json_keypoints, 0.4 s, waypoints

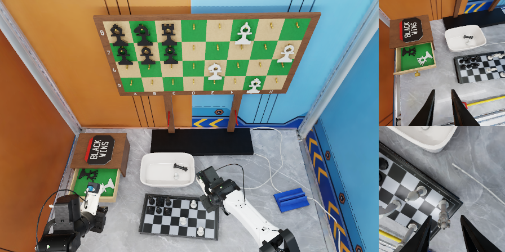R 347 -91 98, 19 12 -97, 54 -84 0, 50. L 267 293 249, 62 -13 -78, -20 -98 0, 30. Camera 4 -18 1129, 57 1 -82, 1 -100 -1
{"right": {"points": [323.5, -104.6, 215.3, 328.0, -60.9, 98.3, 365.6, -120.1, 98.6]}, "left": {"points": [192.4, 307.8, 342.2, 261.6, 268.2, 249.1, 271.7, 317.1, 249.2]}}

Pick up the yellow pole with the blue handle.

{"right": {"points": [302.2, -113.1, 251.2, 317.7, -61.6, 138.4, 355.9, -119.7, 138.5]}, "left": {"points": [192.9, 308.0, 342.4, 261.8, 267.8, 249.4, 272.0, 316.7, 249.3]}}
